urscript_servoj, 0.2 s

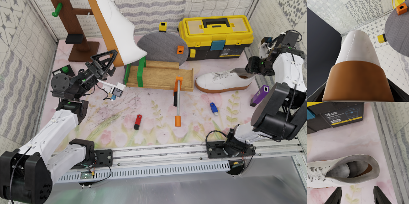R joints -30 78 63 -46 -13 -14, 307 -441 163, 51 -5 -86, -21 -97 -7, 50. L joints -13 52 26 49 42 102, 257 134 351, 52 -80 30, 52 2 -85, 78. Camera -192 26 833, 48 -2 -88, -7 -100 -2
servoj([-0.5261, 1.3590, 1.0990, -0.8062, -0.2237, -0.2417]) # right
rq_move(115) # right
servoj([-0.2259, 0.9103, 0.4530, 0.8563, 0.7267, 1.7875]) # left
rq_move(36) # left

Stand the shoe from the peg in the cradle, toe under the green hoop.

servoj([-0.4712, 1.3357, 1.1742, -0.9469, -0.2735, -0.0902]) # right
rq_move(150) # left
